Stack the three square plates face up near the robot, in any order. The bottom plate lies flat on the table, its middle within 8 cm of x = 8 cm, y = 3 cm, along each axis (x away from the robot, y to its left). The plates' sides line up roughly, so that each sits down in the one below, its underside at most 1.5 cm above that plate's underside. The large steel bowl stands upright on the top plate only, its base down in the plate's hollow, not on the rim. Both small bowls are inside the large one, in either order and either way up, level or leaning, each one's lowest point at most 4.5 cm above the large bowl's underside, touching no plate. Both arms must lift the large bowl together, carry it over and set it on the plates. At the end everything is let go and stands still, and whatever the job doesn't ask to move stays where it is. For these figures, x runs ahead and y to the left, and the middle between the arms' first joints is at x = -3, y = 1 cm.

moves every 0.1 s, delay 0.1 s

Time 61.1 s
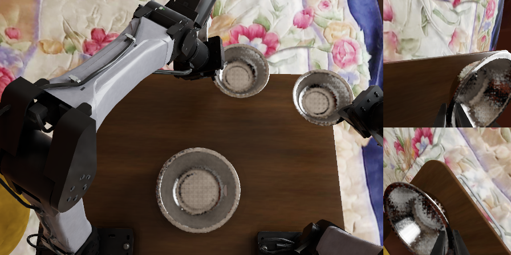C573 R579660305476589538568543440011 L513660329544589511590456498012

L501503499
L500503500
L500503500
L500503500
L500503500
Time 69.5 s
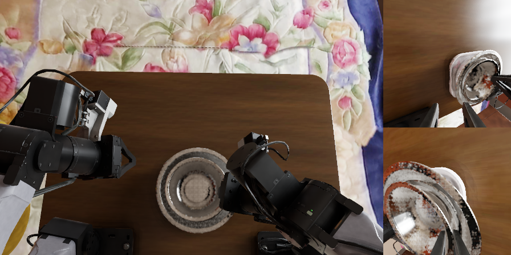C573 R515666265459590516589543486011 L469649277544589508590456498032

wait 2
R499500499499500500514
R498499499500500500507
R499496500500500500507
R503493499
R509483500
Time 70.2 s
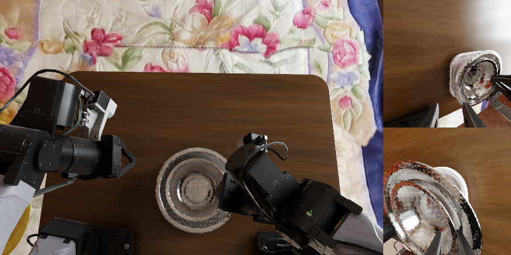C573 R514666264458590516589544486019 L469649277544589508590456498032

R515474500
R526463506500499499507
R536459511500498499507
R539468510498495498511
R534479501496491497508
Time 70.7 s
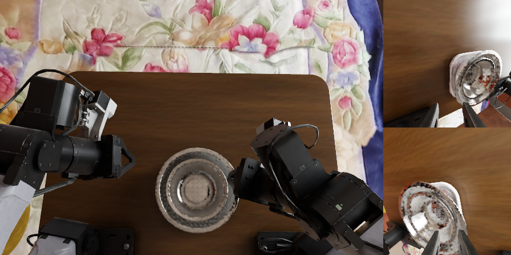C573 R525654273461589524587544479028 L469649277544589508590456499032

R524487494495488498505
R517488493496488500500
R512489494496489501500
R507488494497490502500
R504488494498491503500
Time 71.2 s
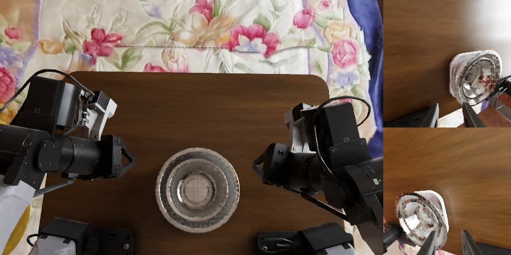C573 R534652275463591520589541482032 L469649277544589508590456499032

R503488495498493503500
R504488496498494503500
R503488496498495503500
R503489496498495503500
R502489496498495503500
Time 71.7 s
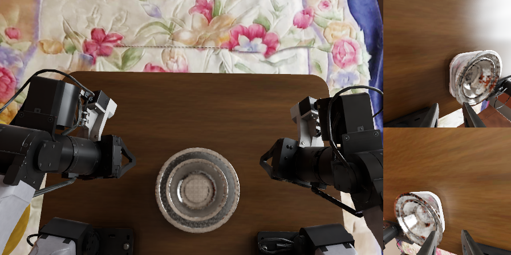C573 R537651277463591520590540484032 L469649277544589508590456499032

R500490495498495503500
R497490494498496504500
R496491492498496504500
R496491492498497504500
R496491493498497504500
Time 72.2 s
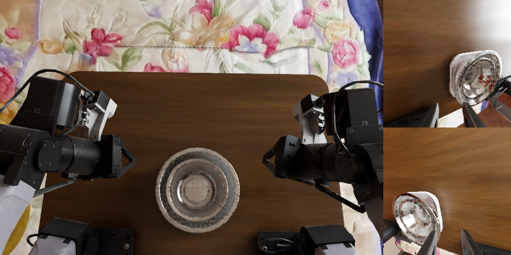C573 R538651277463591518590540485032 L469649277544589508590456499032

R496491493498497504500
R497492494498498503500
R497495494498498502500
R498498496
R499500498
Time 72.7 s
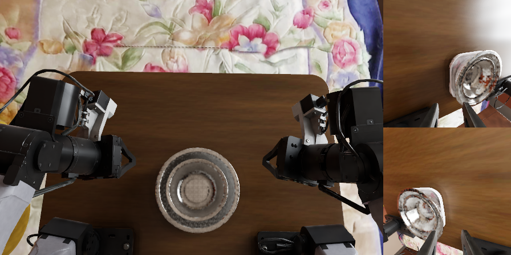C573 R537648276459590516589543486032 L469649277544589508590456499032

hold
hold
hold
hold
hold
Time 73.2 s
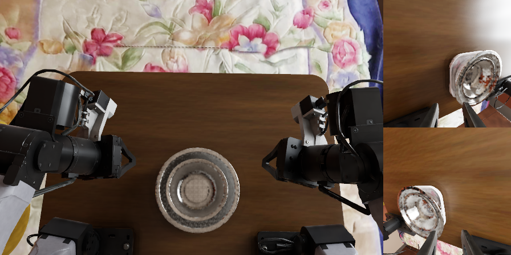C573 R537648275459590515589543486032 L469649277544589508590456499032

hold
hold
hold
hold
hold
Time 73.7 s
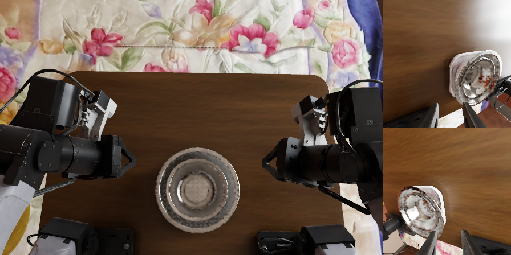C573 R537648275459590515589543486032 L469649277544589508590456499032

hold
hold
hold
hold
hold
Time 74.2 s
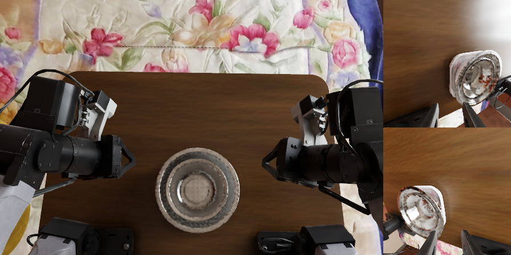C573 R537648275459590515589543486032 L469649277544589508590456499032

done
